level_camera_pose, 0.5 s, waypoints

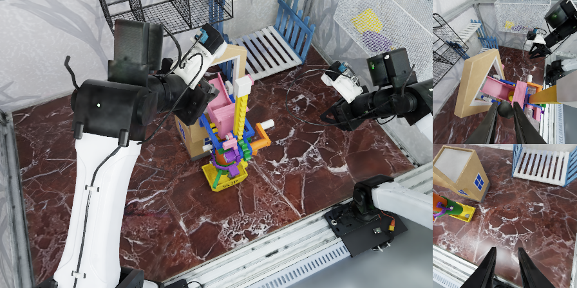R 284 638 473, -44 80 41, 73 5 68, 35. L -16 445 385, 55 59 59, 68 9 -72, 26. Camera 857, 0 86 51, 100 0 0
R571659368456580541573505568035 L496611346555559559568509428026

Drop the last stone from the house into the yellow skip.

R571660368456580541573505568036 L501616353552562559571507430024
